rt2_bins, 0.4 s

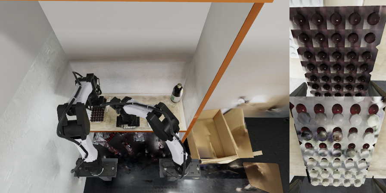R 243 70 402, -1 -1 -100, 5 -100 1, 91. L 323 262 471, -2 0 -100, 4 -100 -1, 78. Camera -159 -25 1310, 57 0 -82, 1 -100 1

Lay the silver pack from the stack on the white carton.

0 126 128 127 128 128 128 0 128 128 128 128 128 128 69
